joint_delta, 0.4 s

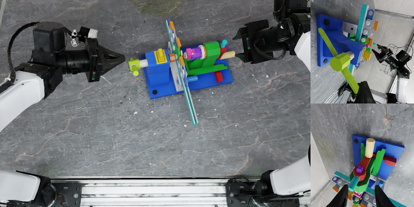R joints 2 97 79 -48 -19 79, 396 -238 153, 36 34 -87, -87 -21 -44, 42. L joints -12 91 49 2 55 -68, 348 91 169, 26 -90 -34, 30 -26 92, 0. Camera 3 6 815, 32 -1 -95, -1 -100 1

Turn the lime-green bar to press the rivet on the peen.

R442622608417445441501
